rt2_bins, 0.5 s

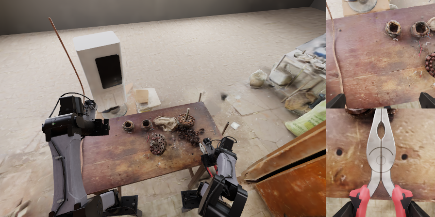R 189 -297 43, 32 7 -94, 19 -98 -1, 65. L 271 261 328, 49 0 -87, 1 -100 0, 92. Camera -84 -15 873, 64 -4 -77, -8 -100 -1

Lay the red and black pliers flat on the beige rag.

0 127 128 130 129 129 128 190 128 128 128 128 128 128 0
